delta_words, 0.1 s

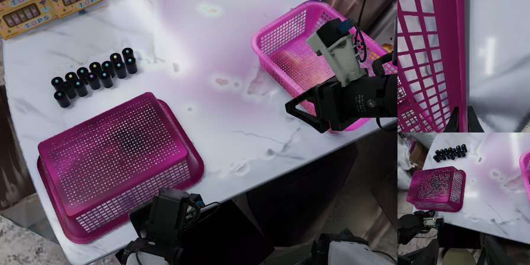R 168 505 310, -61 70 37, 74 34 58, 56. L -118 802 204, -32 77 54, 37 63 -68, 12. Camera 818, 0 89 45, 100 0 0

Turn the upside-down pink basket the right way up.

R right 0 tipaway 0 close 1 L left 4 down 6 away 4 tipnear 1 tipright 1 close 1
